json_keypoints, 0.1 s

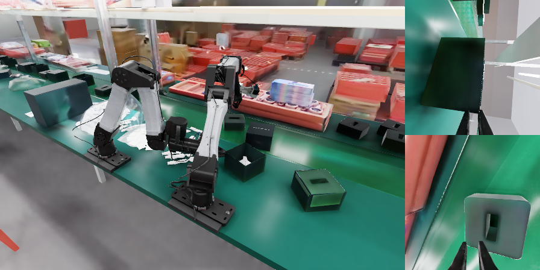R 547 -69 103, 39 1 -92, -81 -48 -35, 16. L 193 -189 70, 43 -89 -17, 7 -15 99, 12. Camera -393 -500 545, 71 48 -52, 55 -83 -1
{"right": {"points": [500.0, -70.6, 213.6, 560.9, -60.5, 109.2, 532.1, -77.7, 96.9]}, "left": {"points": [141.7, -82.6, 90.0, 194.2, -191.6, 85.8, 191.9, -186.8, 54.1]}}

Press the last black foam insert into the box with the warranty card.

{"right": {"points": [501.2, -70.2, 204.9, 560.2, -60.8, 99.2, 530.6, -78.3, 87.4]}, "left": {"points": [141.4, -81.3, 86.4, 194.1, -190.0, 78.9, 191.5, -184.5, 47.6]}}
